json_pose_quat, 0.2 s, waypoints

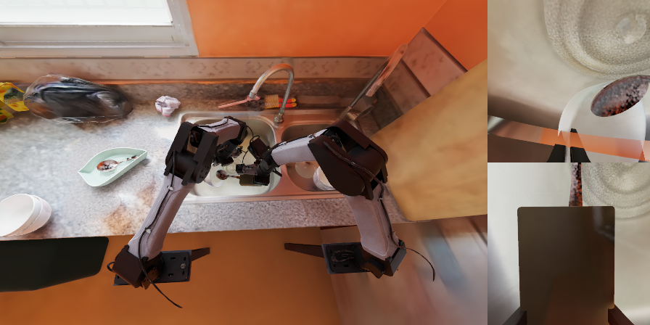R 321 -32 36, 2 17 -98, 99 -13 0, 57. L 388 163 60, -14 49 -86, -87 -48 -14, 5. Camera 62 56 741, 44 -4 -90, -4 -100 2
{"right": {"position": [0.321, -0.032, 0.036], "rotation": [0.058, -0.749, -0.656, -0.066], "gripper": 0.057}, "left": {"position": [0.388, 0.163, 0.060], "rotation": [0.187, -0.840, 0.473, 0.188], "gripper": 0.005}}

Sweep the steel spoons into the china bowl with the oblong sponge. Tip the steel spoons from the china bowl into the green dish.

{"right": {"position": [0.318, -0.035, 0.036], "rotation": [0.049, -0.751, -0.656, -0.055], "gripper": 0.016}, "left": {"position": [0.397, 0.134, 0.062], "rotation": [0.083, -0.863, 0.483, 0.125], "gripper": 0.000}}
